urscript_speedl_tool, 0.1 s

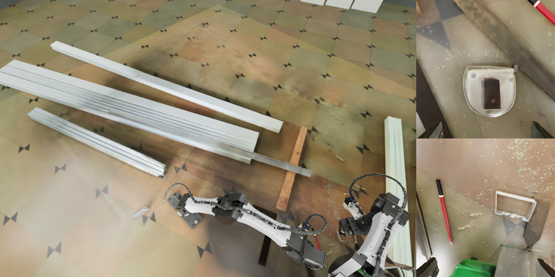R 591 949 222, 0 100 -1, 100 0 7, 91. L 349 1021 185, 27 93 24, 71 -2 -70, 81. Camera 1095, 0 81 59, 100 0 0

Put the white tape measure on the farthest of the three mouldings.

speedl(in_tool([-0.003, 0.004, 0.002, 0.00, 0.00, 0.00]), a=5) # right
rq_move(3) # right
speedl(in_tool([-0.008, 0.001, 0.003, 0.04, -0.02, 0.03]), a=5) # left
rq_move(31) # left
